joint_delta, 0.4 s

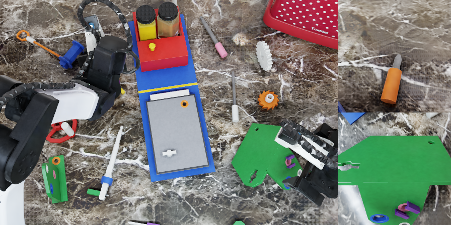R joints -5 53 42 -64 -24 -61, 177 -249 118, 26 39 -88, 86 -51 2, 91. L joints -25 122 61 25 -35 -22, 492 172 24, 84 22 -50, 26 -97 0, 24. Camera 1 -2 853, 36 1 -93, 0 -100 -1

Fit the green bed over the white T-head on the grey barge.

R502501503493495501499 L500501509496495498501
